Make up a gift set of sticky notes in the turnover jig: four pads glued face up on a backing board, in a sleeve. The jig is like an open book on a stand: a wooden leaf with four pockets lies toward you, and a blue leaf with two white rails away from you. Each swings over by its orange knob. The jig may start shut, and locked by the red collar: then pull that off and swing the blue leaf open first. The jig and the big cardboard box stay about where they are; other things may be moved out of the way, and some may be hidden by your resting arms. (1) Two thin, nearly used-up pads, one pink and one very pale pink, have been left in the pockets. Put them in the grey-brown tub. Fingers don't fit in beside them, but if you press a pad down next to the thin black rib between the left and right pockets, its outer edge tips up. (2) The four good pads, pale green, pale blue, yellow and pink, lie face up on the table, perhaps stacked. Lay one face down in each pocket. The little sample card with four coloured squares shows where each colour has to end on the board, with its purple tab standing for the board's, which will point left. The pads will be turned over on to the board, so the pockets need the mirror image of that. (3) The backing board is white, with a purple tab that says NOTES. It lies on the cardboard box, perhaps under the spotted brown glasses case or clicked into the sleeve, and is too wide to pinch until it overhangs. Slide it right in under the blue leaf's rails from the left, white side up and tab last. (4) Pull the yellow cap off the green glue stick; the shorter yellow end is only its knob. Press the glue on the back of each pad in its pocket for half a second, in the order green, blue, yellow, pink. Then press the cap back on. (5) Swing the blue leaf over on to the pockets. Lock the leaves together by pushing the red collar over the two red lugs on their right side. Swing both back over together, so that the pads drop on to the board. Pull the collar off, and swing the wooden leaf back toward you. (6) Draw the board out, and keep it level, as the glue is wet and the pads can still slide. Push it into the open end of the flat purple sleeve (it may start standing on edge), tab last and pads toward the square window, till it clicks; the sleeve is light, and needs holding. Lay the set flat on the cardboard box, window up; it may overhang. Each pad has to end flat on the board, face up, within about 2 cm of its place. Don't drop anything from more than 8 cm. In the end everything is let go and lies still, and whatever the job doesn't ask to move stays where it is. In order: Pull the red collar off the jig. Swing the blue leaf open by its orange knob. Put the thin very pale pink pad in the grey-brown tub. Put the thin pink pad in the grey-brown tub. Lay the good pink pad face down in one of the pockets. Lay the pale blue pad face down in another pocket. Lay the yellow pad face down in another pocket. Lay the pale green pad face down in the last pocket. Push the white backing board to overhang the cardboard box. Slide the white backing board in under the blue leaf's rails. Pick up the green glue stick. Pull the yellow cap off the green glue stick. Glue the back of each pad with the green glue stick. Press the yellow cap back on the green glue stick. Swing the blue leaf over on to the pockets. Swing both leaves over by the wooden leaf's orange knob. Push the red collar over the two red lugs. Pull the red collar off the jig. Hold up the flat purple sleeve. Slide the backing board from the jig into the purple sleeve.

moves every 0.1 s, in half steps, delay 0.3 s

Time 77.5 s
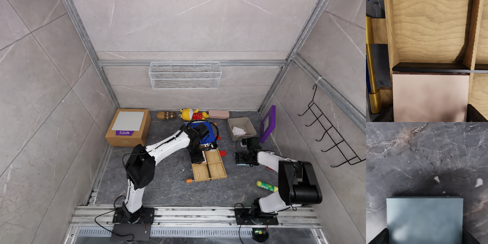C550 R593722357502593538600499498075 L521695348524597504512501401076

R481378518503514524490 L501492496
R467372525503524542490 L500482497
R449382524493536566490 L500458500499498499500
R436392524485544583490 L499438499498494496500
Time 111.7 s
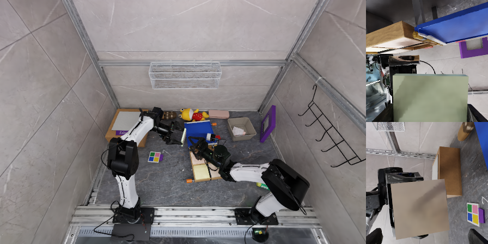C550 R508673359425505566510599503092 L501672366589541483525485596076

R497478497505498507500 L505474494492502491490
R499486499 L505476497495502490490
R499490499 L504482498498502493490
R499492499 L503494497
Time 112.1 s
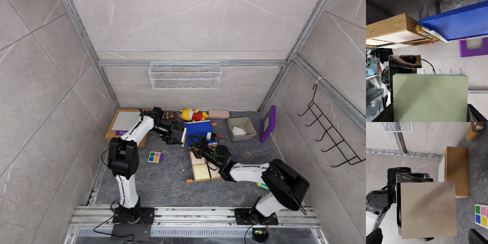C550 R508670359425500566506600506092 L501671365590539482524489596076

R500494500
R500496500
R500496500 L500504500
R500496500 L500504500
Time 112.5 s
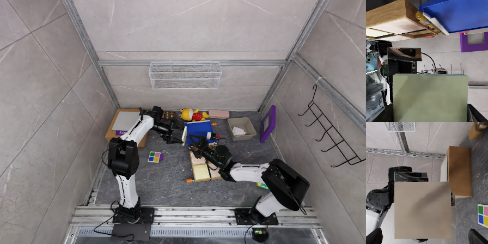C550 R508669359425499566504600507092 L502668365592535481524491597076

R500496500 L500504500
R500496500
hold
hold
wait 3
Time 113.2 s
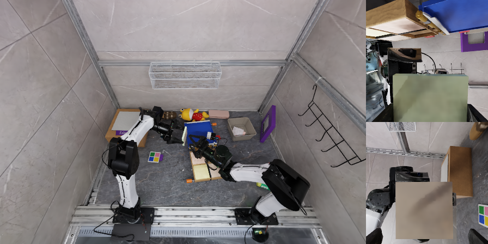C550 R508668359425498566504600507092 L502668365592535480524490596076

hold
L503504497
L507504495499502501490
L516502488499504501490
L523500480499508501490
L526500477499508501490
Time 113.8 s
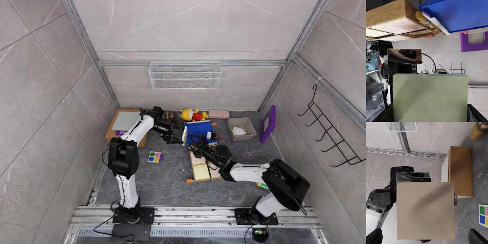C550 R508668359425498566503600507092 L502668364592535480525490596076

L526500477499508501490
L517500483499506501490
L511500491
L504500496
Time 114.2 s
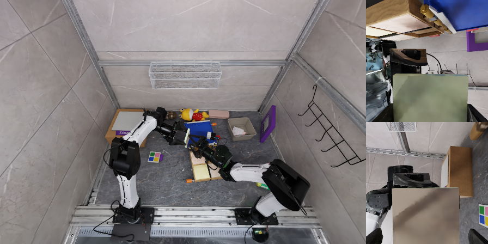C550 R508668359425498566504600507092 L506668361591535476529490595076

hold
hold
hold
R500500500500500500460
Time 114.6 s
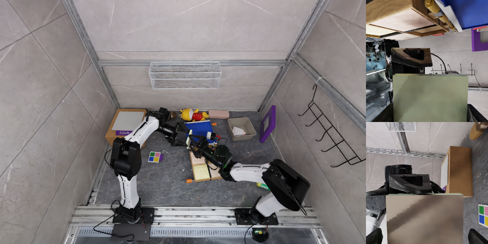C550 R508668359425498566504600507092 L508668359590535474532490594076

R500500500500500500460
R500498500500500500460
R500498500500500500460
R500498500500500500460 L499498499499500501519
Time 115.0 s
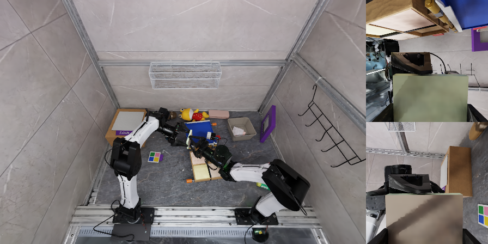C550 R508668359425499566504600507076 L508668360590535474531490594076

L499498499499500501519
L497498500501500501517
hold
R500496500 L486494504
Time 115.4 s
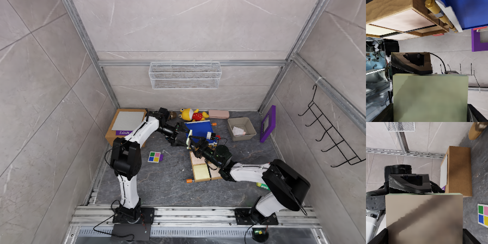C550 R508669359425499566504600506076 L508668359590535474531491594085

L475490507
R509498492 L452478519507502501500
R519498485501500499490 L428474530510502501500
R536498481496504475490 L422490540531508504500
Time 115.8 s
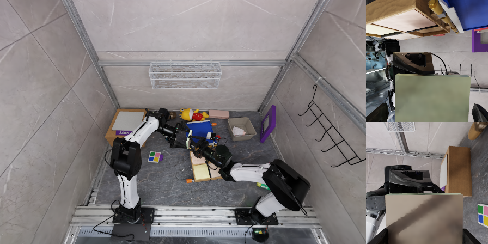C550 R508668359425499566504600506076 L508668359590535473532492594093

R550510477488508450490 L427506537549514508500
R560526481481510422490 L441516539572524513500
R564546488474510400490 L448520547589532514500
R569580492466504384490 L444526560598536520460
